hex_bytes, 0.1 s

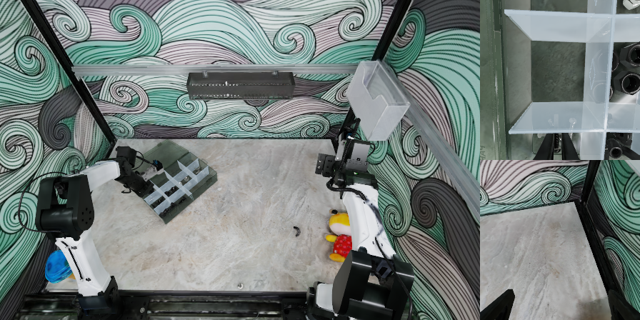R 320 621 506, 16 64 76, 98 0 -21, 92. L -379 829 536, 21 95 23, 76 -1 -65, 7. Camera 866, -1 76 64, 100 1 0

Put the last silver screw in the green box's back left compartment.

8008008008008008000008078037F8800800800FFF
